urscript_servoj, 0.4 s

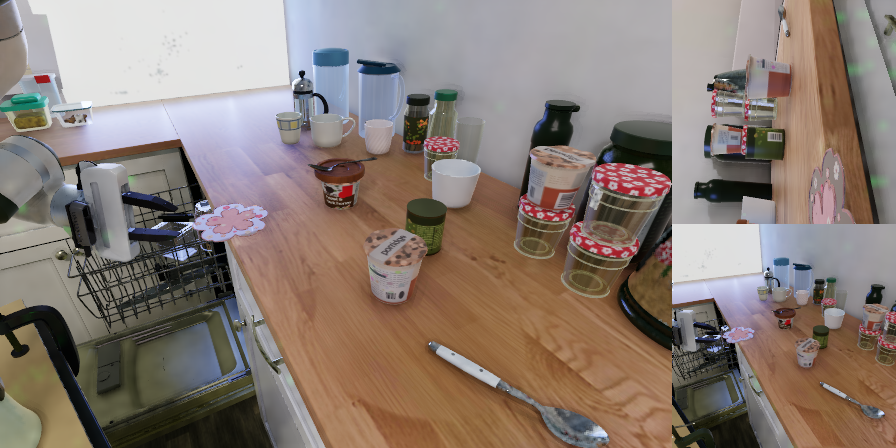R joints 17 24 40 -143 -74 75 -61, 366 131 16, 59 -80 -11, -13 4 -99, 51. Camera 129 -542 384, 62 59 -51, 68 -73 -2
servoj([0.3015, 0.4124, 0.6996, -2.4918, -1.2977, 1.3154, -1.0682])
rq_move(98)

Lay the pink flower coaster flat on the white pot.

servoj([0.3188, 0.5147, 0.5876, -2.4839, -1.4701, 1.2446, -0.9380])
rq_move(96)
